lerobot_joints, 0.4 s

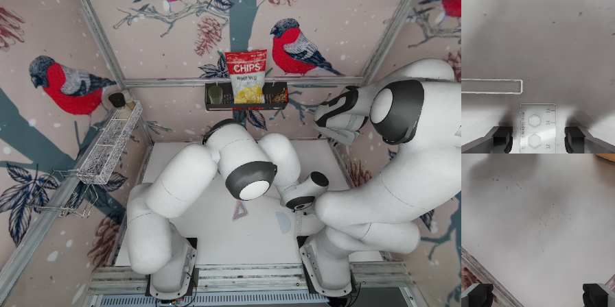R joints -26 0 12 -142 0 141 -103, 459 -415 210, 0 1 -100, 72 70 1, 73. L joints -70 40 -2 -115 3 155 -13, 177 -258 13, 0 0 -100, -29 -96 0, 42. Camera -210 69 894, 65 0 -76, -1 -100 -1
{"right_j1.pos": -26.1, "right_j2.pos": -0.4, "right_j3.pos": 12.5, "right_j4.pos": -141.8, "right_j5.pos": 0.5, "right_j6.pos": 141.5, "right_j7.pos": -103.2, "right_grip.pos": 94, "left_j1.pos": -70.4, "left_j2.pos": 40.3, "left_j3.pos": -1.9, "left_j4.pos": -115.1, "left_j5.pos": 2.8, "left_j6.pos": 155.5, "left_j7.pos": -12.7, "left_grip.pos": 54}

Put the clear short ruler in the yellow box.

{"right_j1.pos": -26.1, "right_j2.pos": -0.4, "right_j3.pos": 12.5, "right_j4.pos": -141.8, "right_j5.pos": 0.5, "right_j6.pos": 141.5, "right_j7.pos": -103.2, "right_grip.pos": 95, "left_j1.pos": -70.4, "left_j2.pos": 40.7, "left_j3.pos": -1.8, "left_j4.pos": -114.7, "left_j5.pos": 2.8, "left_j6.pos": 155.6, "left_j7.pos": -12.7, "left_grip.pos": 54}
